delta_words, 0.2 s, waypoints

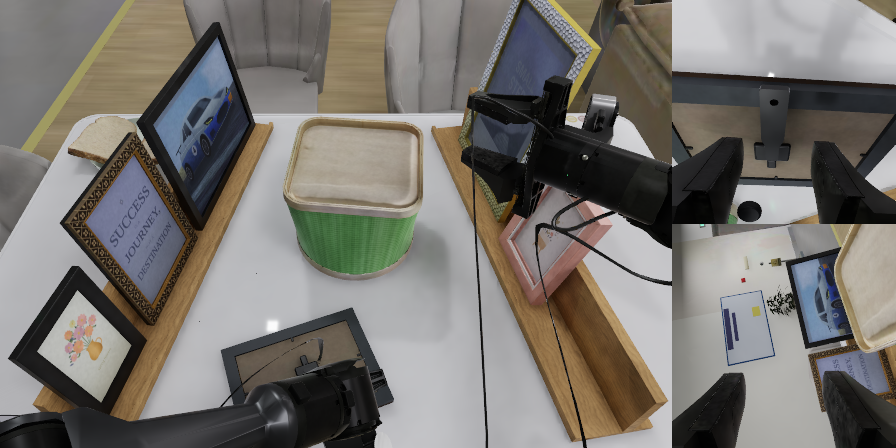R 155 352 453, -72 13 68, -1 98 -20, 48. L -32 649 272, -16 91 38, -94 -1 -35, 40. Camera 706, -1 75 67, 100 1 0

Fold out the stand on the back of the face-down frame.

R right 0 tipaway 0 open 1 L right 4 down 12 tipright 1 close 1
